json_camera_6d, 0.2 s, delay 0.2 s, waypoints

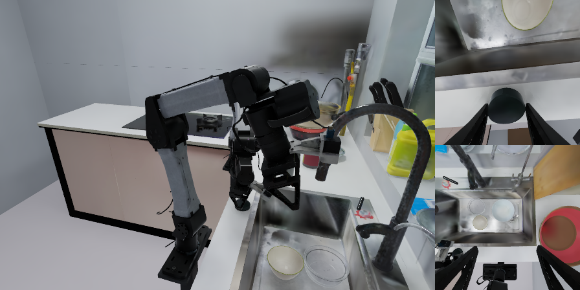R 161 96 535, 42 87 25, -28 39 -88, 95. L 92 219 959, 1 92 40, -39 37 -84, 59. Camera 604, 0 -92 -40
{"right": {"position": [0.161, 0.096, 0.535], "rotation": [0.861, -0.303, -0.409, -0.280, 0.389, -0.878], "gripper": 0.095}, "left": {"position": [0.092, 0.219, 0.959], "rotation": [0.920, 0.151, -0.360, -0.391, 0.371, -0.842], "gripper": 0.059}}

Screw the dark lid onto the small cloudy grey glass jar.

{"right": {"position": [0.161, 0.096, 0.535], "rotation": [0.861, -0.303, -0.409, -0.280, 0.389, -0.878], "gripper": 0.095}, "left": {"position": [0.090, 0.206, 0.955], "rotation": [0.920, 0.163, -0.357, -0.392, 0.376, -0.840], "gripper": 0.074}}
